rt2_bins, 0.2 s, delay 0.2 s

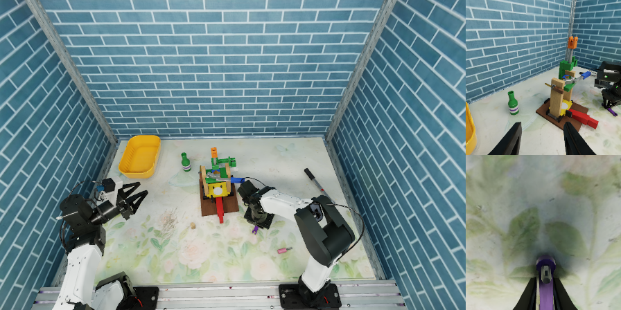R 260 -156 16, 12 -6 -99, -46 -89 0, 18. L 278 253 256, 70 -71 -6, -71 -71 2, 44. Camera -126 -45 914, 64 -1 -77, -2 -100 0

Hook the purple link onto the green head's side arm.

0 127 127 139 127 129 128 255 128 128 128 128 128 128 130
